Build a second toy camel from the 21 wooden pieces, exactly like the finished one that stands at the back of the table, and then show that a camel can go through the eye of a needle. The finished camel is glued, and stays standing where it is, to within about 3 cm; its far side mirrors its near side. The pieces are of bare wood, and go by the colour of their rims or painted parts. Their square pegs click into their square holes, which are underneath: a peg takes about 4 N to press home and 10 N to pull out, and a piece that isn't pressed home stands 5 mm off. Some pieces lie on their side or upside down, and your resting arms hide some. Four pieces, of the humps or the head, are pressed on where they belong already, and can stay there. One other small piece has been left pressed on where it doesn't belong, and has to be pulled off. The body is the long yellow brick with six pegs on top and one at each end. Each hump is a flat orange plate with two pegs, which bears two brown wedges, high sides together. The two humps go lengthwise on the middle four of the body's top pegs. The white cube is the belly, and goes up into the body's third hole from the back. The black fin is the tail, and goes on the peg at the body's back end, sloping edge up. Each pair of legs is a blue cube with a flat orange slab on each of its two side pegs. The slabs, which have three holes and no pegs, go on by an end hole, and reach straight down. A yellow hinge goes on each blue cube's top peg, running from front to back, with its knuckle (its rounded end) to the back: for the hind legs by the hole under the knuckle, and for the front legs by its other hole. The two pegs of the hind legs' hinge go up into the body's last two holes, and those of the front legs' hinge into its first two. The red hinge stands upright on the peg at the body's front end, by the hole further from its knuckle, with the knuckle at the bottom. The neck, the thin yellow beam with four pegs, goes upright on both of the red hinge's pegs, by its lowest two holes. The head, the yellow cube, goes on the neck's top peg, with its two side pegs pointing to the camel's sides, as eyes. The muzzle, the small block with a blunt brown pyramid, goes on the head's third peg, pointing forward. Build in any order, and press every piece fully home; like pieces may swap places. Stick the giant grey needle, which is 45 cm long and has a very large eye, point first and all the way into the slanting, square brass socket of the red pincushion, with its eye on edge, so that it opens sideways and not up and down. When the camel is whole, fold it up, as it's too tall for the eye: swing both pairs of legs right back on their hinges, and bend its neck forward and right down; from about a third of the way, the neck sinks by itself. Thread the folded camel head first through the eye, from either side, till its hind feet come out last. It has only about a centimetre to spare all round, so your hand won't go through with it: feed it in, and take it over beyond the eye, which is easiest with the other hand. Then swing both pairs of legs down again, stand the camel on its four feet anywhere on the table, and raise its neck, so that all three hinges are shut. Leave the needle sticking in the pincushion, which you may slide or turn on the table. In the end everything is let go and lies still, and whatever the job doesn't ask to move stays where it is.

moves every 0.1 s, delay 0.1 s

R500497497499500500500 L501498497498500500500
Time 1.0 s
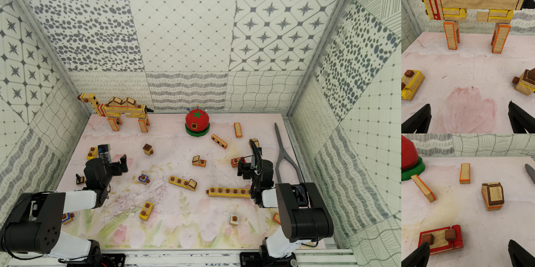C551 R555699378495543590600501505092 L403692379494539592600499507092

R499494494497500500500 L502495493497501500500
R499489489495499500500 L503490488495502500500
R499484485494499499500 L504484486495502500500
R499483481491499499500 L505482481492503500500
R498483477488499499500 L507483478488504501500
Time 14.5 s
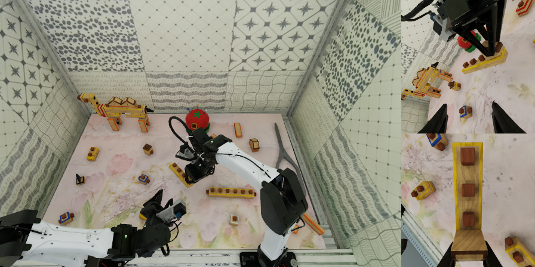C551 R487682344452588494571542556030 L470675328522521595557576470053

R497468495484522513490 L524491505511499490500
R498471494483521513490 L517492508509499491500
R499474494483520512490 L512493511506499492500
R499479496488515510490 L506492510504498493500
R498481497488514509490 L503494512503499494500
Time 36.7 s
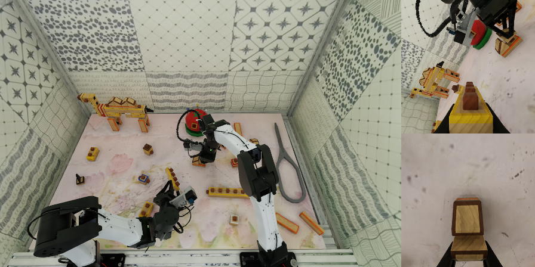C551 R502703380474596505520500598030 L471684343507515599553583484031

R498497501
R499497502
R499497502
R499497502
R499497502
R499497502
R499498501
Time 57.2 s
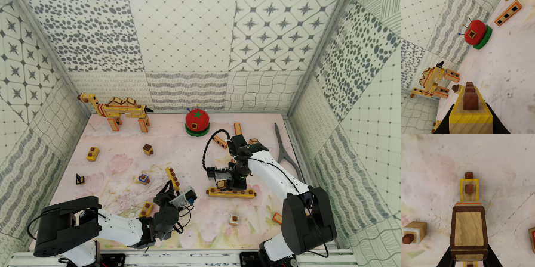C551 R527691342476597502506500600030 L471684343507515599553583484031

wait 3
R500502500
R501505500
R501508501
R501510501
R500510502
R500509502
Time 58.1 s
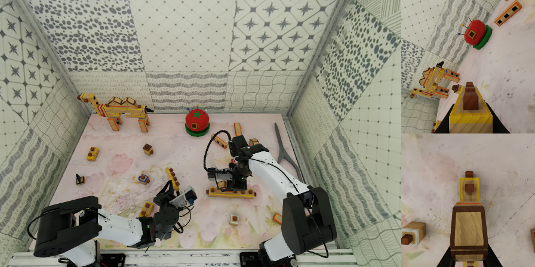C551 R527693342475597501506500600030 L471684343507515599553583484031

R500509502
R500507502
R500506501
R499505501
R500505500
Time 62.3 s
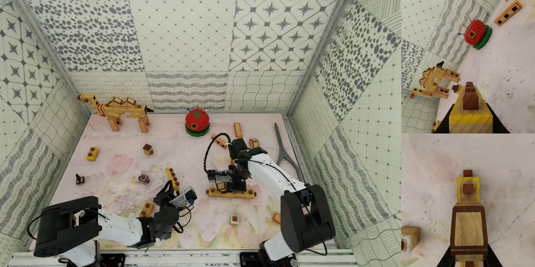C551 R527697342475597502506500600030 L471684343507515599553583484031

R500502499
R500502499
R500503499
R500503499
R500503499
R500502499
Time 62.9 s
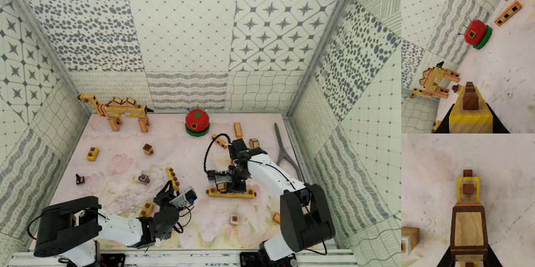C551 R527697342475597502506500600030 L471684343507515599553583484031

R500503499
R500503499
R500503499
R504509494497501497490
R507513491496501495490
R509516489494501494490
R510516488494501493490
R512517486493501492490
R514518484492501491490
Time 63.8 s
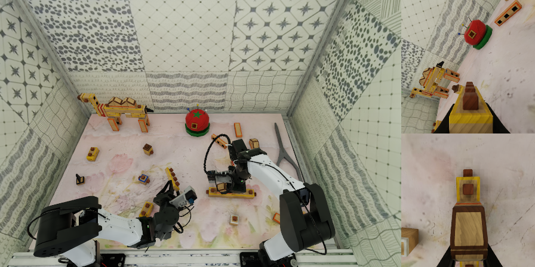C551 R527698342475597502506499600030 L471684343507515599553583484031

R515519482491501490490
R516520481490501490490
R517522479489501489490
R517522478489501489490
R517522478489501489490
R517522478489501489490
R517522478489501489490
R517522478489501489490
R517522478489501489490
R517522478489501489490
R517522478489501489490
R517522478489501489490
R513515485493501491490
R509507492497500494490
R508504495498500495490
R506501498500500496490
R507503497499500495520
R509504496499500495520
R509497496499500495518
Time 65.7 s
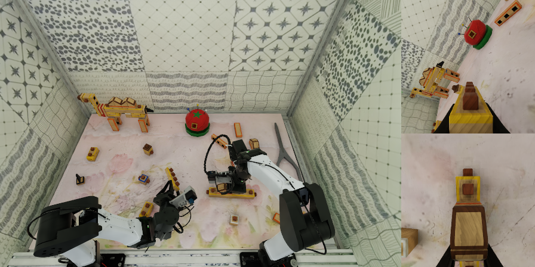C551 R528699342476597502506500600049 L471684343507515599553583484031

R507489497499500496500
R508476500499501497500
R508464504501502498500
R513460513501507499500
R517462517501512499500
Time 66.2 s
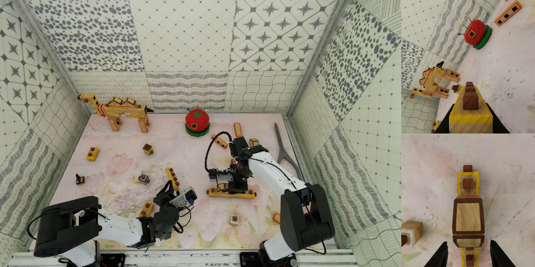C551 R529693343477597501509501600049 L471684343507515599553583484031

R522469522500518498500
R522477525498522498500
R524485527497524498505
R525489529497526498505
R526490531498527497500
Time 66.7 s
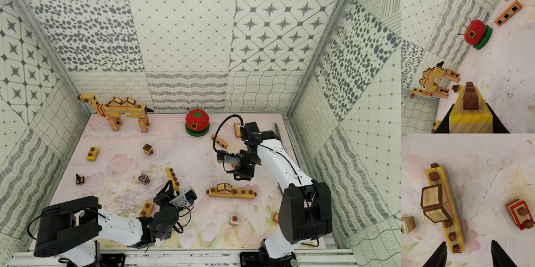C551 R538685355477597507533501595054 L471684343507515599553583484031

R526490533499527497500
R526492533499527497500
R527493533499528497500
R527495533499528497505
R527496534500528497505
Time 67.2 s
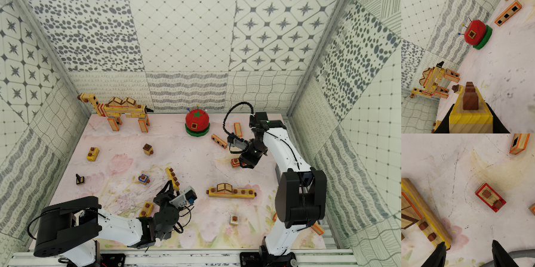C551 R547683368481597513560502580056 L471684343507515599553583484031

R527497534500529497500
R528498535501529497500
R528499536501529497500
R528501537502529498500
R528503538502529498500
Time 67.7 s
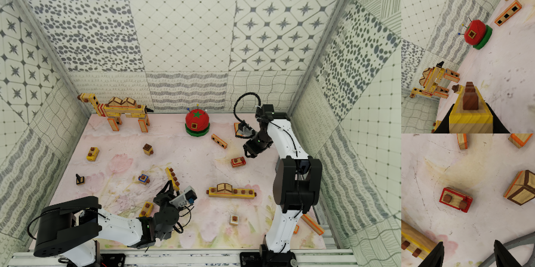C551 R556685381486598516583503556058 L471684343507515599553583484031

R528504537503528498500
R527506536503527497500
R525507534504525497500
R522509531504522497500
R519510527504519498500
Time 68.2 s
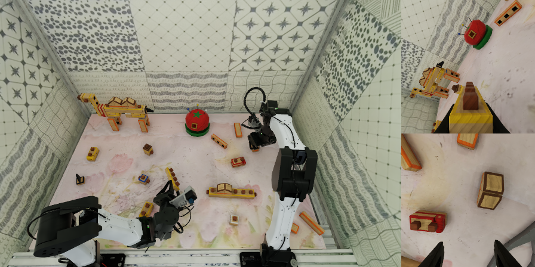C551 R564691392491598519595503530058 L471684343507515599553583484031

R516508523504515498500
R512506519504511497500
R509505516504508497500
R508504513504506497500
R507505512504505497500
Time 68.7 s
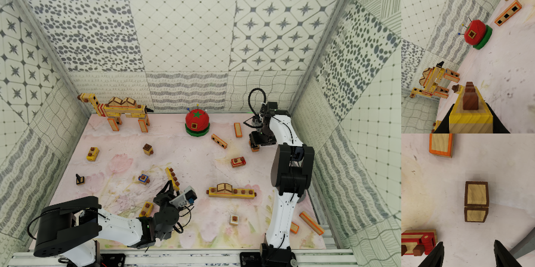C551 R566696396493598521598503520058 L471684343507515599553583484031

R506506509503504497500
R506509506501504497500
R506511505500503497500
R506512505501503497500
R506509504501503497500
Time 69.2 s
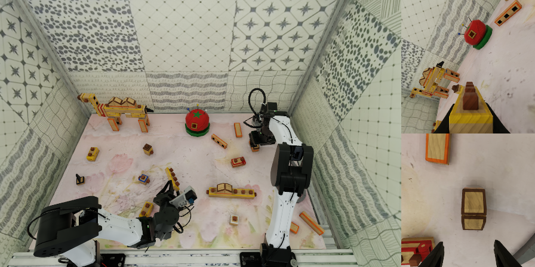C551 R567698398493597523598503519058 L471684343507515599553583484031

R505505504501503497500
R505501505501503497500
R505501504501503497500
R505501504501503497500
R505501504501503497500
R505501504501503497500
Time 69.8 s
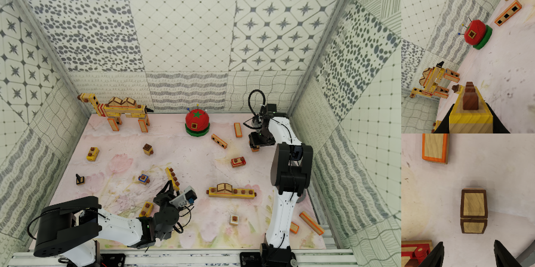C551 R567699398493597523598503519058 L471684343507515599553583484031

R505501503500503497500
R505501503500503497500
R505501503500503497500
R505501503500503497500
R505500503501503497500
R504499503501502497500
R503498503
R502498503
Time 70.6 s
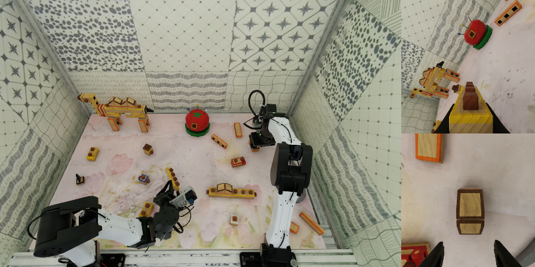C551 R568700398495597522599501517058 L471684343507515599553583484031

R501498503
R501498503
R501498503
R501498503
R501498503
R500498503
R500498502
R500498502
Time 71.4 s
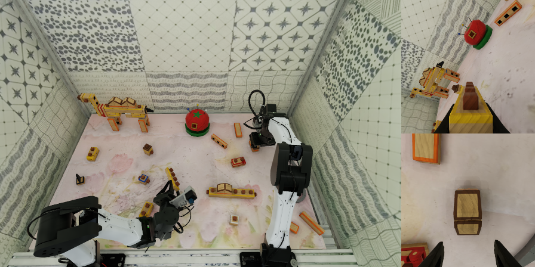C551 R568700398496597523599500516058 L471684343507515599553583484031

R499498501
R499498501
R499503503
R499507504
R498513506
R498517506501500501500
R497519506
R497519506
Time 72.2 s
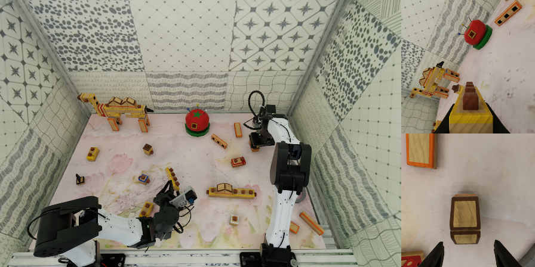C551 R568703400497597524599499516058 L471684343507515599553583484031

R496518506
R496518505501500501500
R496515504
R496512502
R497508502
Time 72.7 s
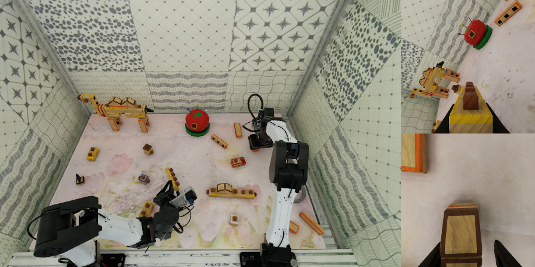C551 R569709403497597526599499515058 L471684343507515599553583484031

R497506500
R496505499500499501460
R496504499500499501460
R496496498500499501461
R497488498499499501470
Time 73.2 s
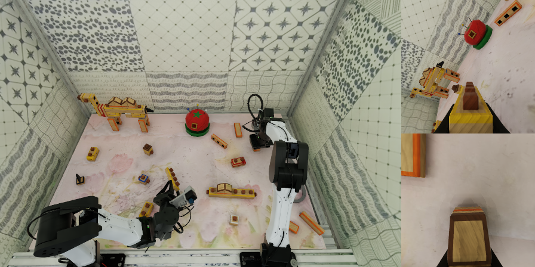C551 R569709403497596527599499515030 L471684343507515599553583484031

R496475496499498501470
R495463495500497501470
R491456486500491500490
R488451476500484499490
R484450466500477499490
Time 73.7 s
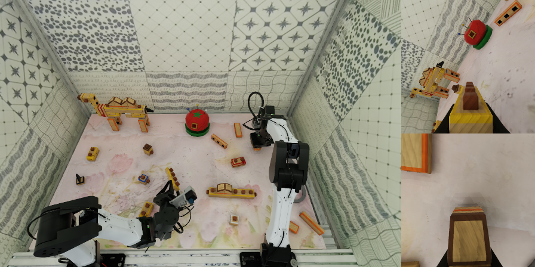C551 R568703400496597523598499518030 L471684343507515599553583484031

R481452461501473499490
R482467468500478500490
R481476466499477500490
R480481464498474501490
R478480456498471501490
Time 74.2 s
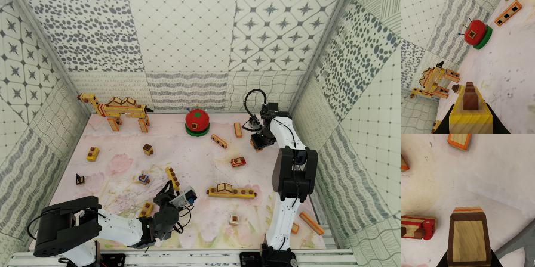C551 R565693389493598520591498542030 L471684343507515599553583484031

R477475456500469501490
R476474456501468502490
R476477455501467502490
R476482454501467502490
R476485453500467503490
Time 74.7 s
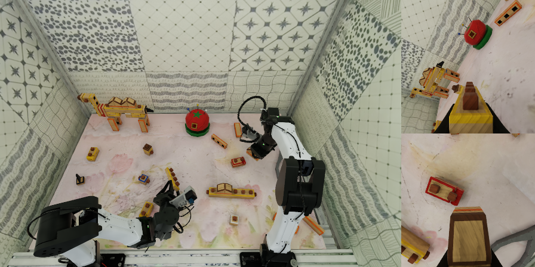C551 R559687374488598515572498569030 L471684343507515599553583484031

R476486453501467503490
R476487453501468504490
R476490452501468504490
R476492452501468504490
R478496455501469505490
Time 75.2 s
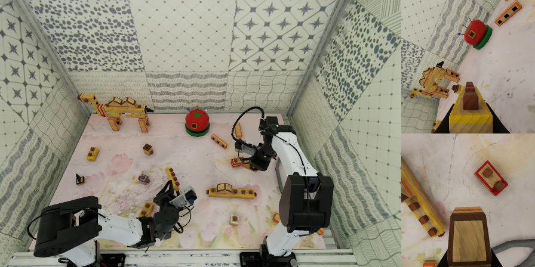C551 R552685358482598510544499590030 L471684343507515599553583484031

R479498456501471505490
R481500461501474505490
R482501465501477505490
R485500474500482505490
R488503480500487505490
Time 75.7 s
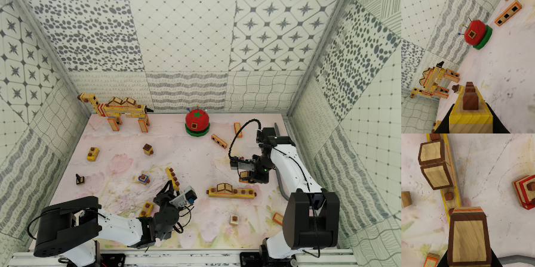C551 R548687346478598505518499598030 L471684343507515599553583484031

R489505485500490504490
R490506485500491504490
R490504489501492504490
R491500491502494504490
R492500493502495504490
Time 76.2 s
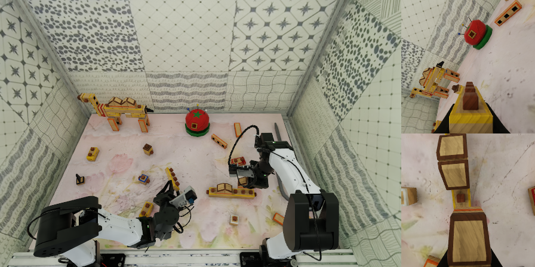C551 R547691343478597502512501599030 L471684343507515599553583484031

R492501493502496504490
R492503493501496504490
R492502493501496504490
R492499494501496504490
R492497494501496504490
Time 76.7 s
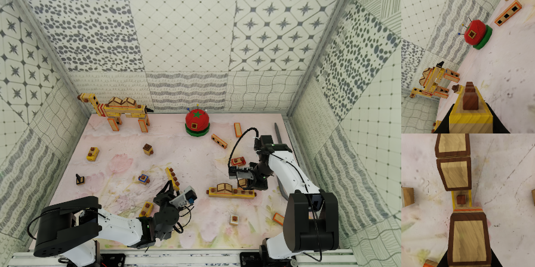C551 R547693343477597503511500599030 L471684343507515599553583484031

R492497493501496504490
R492497492500497504490
R492496492500497503490
R493495493500497503490
R493495493500497503490
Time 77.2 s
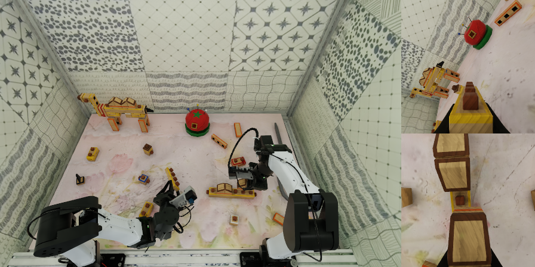C551 R547693343477597503510499599030 L471684343507515599553583484031

R493495493500497503490
R493495493500497503490
R493495493500497503490
R493495493500497503490
R493495493500497503490
R494496493500497503490
R496497493499498503490
R498499494
R499501495
R499501495
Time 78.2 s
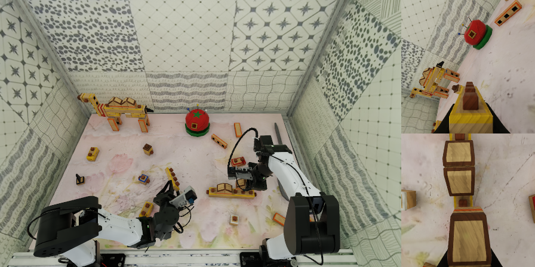C551 R545692343475597504508498600030 L471684343507515599553583484031

R500501496
R500501496
R500501496
R500501496
R500501496
R500501496
R500501497
hold
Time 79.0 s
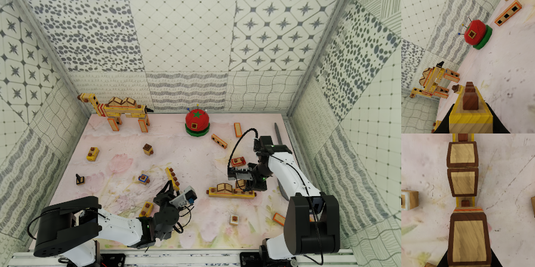C551 R545692342474597502507500600030 L471684343507515599553583484031

hold
hold
R499503499
R498506500
R497508500501500501490
R496508503
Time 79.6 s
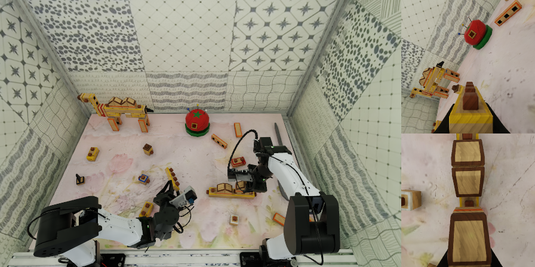C551 R545694340474597501507501600030 L471684343507515599553583484031

R495507504503499502490
R494506505504499502490
R494506506503500501490
R494507506503500501490
R495504507503500500490
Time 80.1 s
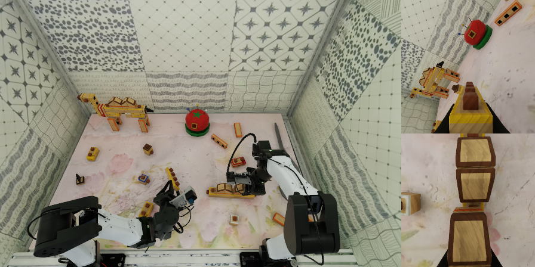C551 R543697340472596501506501600030 L471684343507515599553583484031

R497503506
R498501506
R499501506
R499501505
R499501504
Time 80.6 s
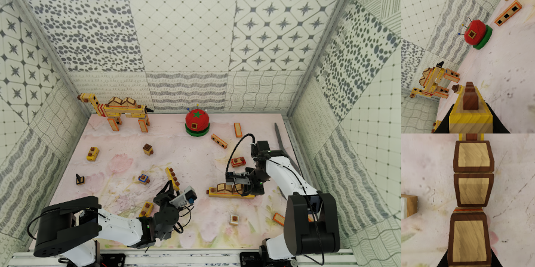C551 R543697340472596502505499600030 L471684343507515599553583484031

R499501503
R499501503
R500501502
R500501502
hold
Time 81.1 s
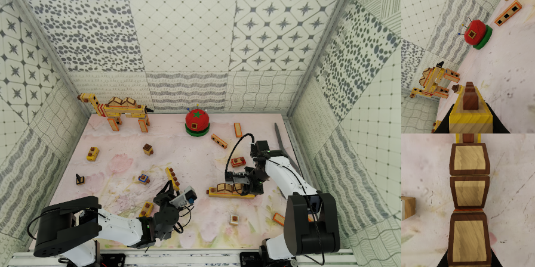C551 R542697341472596503506499600030 L471684343507515599553583484031

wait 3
R501501500
R501502499
R501502499
R501503499
R501503499
R501504499
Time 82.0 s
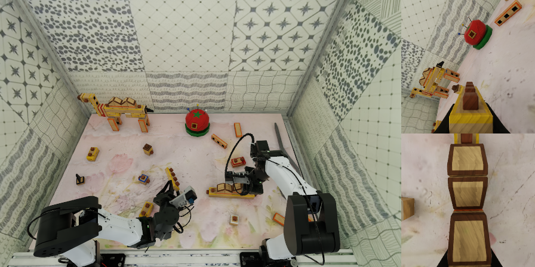C551 R542698341472596504506498600030 L471684343507515599553583484031

R501504499
R501504499
R501504499
R501504499
R501504499
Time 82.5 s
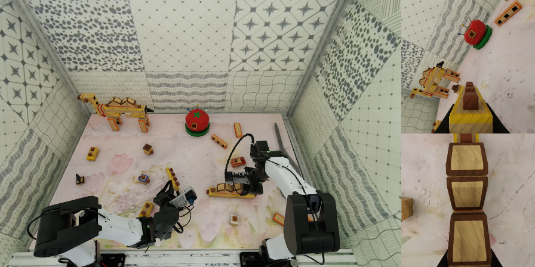C551 R542698341472596504506498600030 L471684343507515599553583484031

R501504498
R501504498
R502504498
R501504499
R501504499
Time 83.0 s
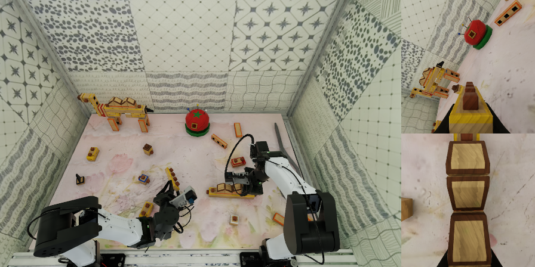C551 R542699341472596504506498600030 L471684343507515599553583484031

R501504499
R501504499
R501503499
R501504499
R501504499
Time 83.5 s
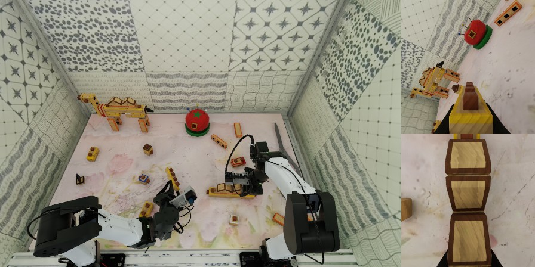C551 R542699341472596504506498600030 L471684343507515599553583484031

R501504499
R501504499
R501504499
R501504499
R501504499
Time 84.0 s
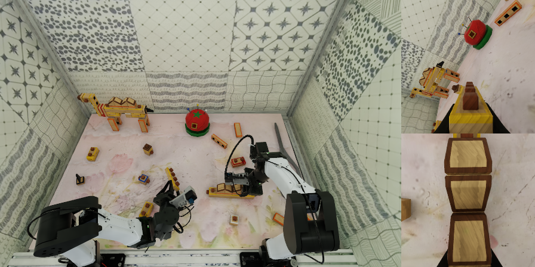C551 R542700341472596504506498600030 L471684343507515599553583484031

R504508495497500498490
R506512492496500497490
R508515490494500496490
R509515489494500495490
R510517487493500494490
R511518485492500494490
R512519483491500493490
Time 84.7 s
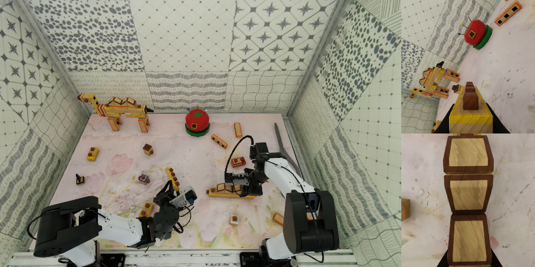C551 R542701341472596503506498600030 L471684343507515599553583484031

R513520481491500493490
R513520480490500492490
R513520480490500492490
R513520480490500492490
R513520480490500492490
R513520480490500492490
R513520480490500492490
R513520480490500492490
R513520480490500492490
R513520480490500492490
R510514485493500495490
R506508490496500497490
R505506492497500497490
R505504493497500498490
R507506492497500496520
R509508490496500495520
R509500491496500496518
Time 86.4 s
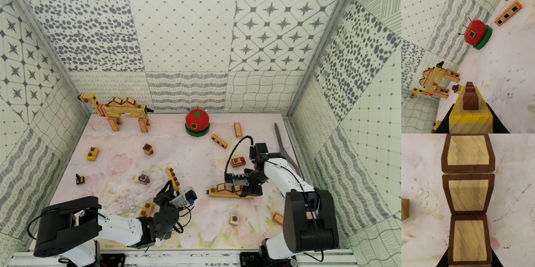C551 R543702340473596502506500600049 L471684343507515599553583484031

R507489495498500497500
R506475498
R506462502
R494453509504502499500
R482451511506503500500
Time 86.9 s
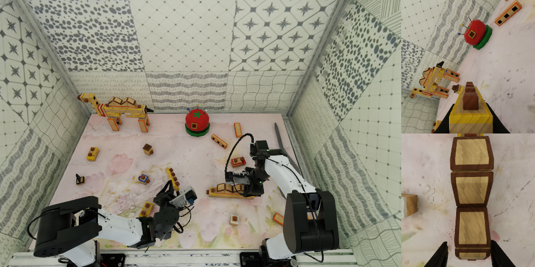C551 R543694342474597502507500600049 L471684343507515599553583484031

R473459512506505501500
R469468513505507501500
R469474516505510502500
R480481514504509501500
R478484518505510502505
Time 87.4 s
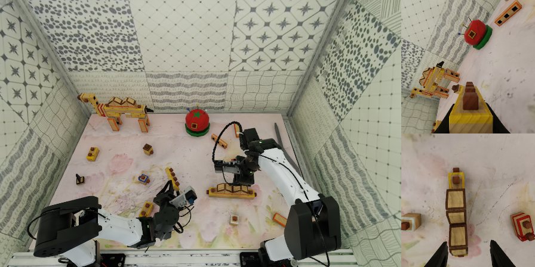C551 R530682346471595510510492599049 L471684343507515599553583484031

R474486522506510503505
R466485526508509504500
R476486523508508503500
R475487526508509505500
R472488528508509506500
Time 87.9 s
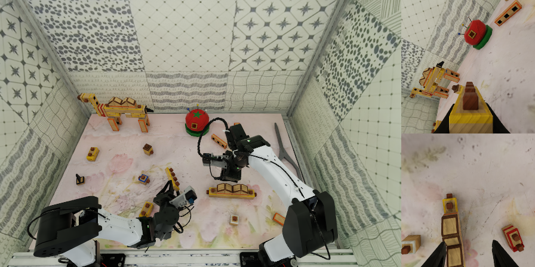C551 R519679351469594516518489598054 L471684343507515599553583484031

R462488532509509508500
R472489527509507506500
R471489528509508507500
R469489531509509508500
R460490534510509510500
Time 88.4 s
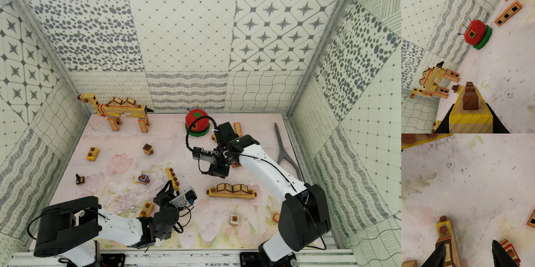C551 R507678357463590523526486596054 L471684343507515599553583484031

R470491529509507508500
R469490530509507509505
R466489533509508511505
R458491536510508512500
R468491530509506510500
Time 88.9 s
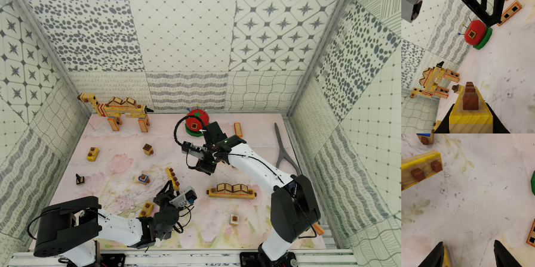C551 R494680363456585528533486593058 L471684343507515599553583484031

R467491531509506511500
R465490534509507513500
R457492536509507515500
R466491530508506512500
R465492530507505513500
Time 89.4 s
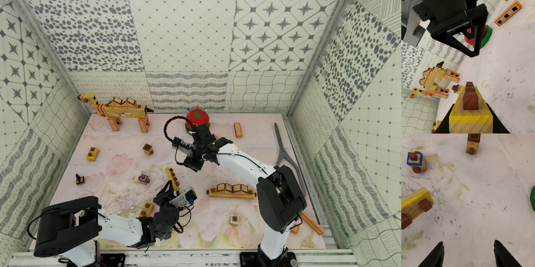C551 R482685370450580533540487591058 L471684343507515599553583484031

R462491532508505515500
R455494534508505517500
R464493527507503514500
R464494527506503515500
R462492530506503517500
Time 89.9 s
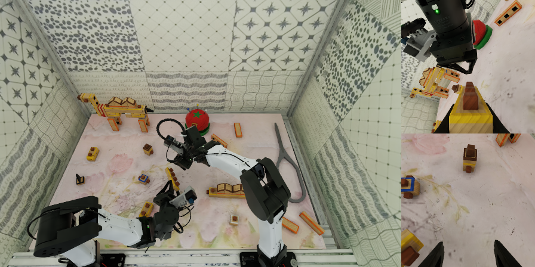C551 R472689376443574536545491589058 L471684343507515599553583484031

R456496532507503518500
R453502531506503518500
R453504529505502518500
R460497528506502517500
R465494527506502516500
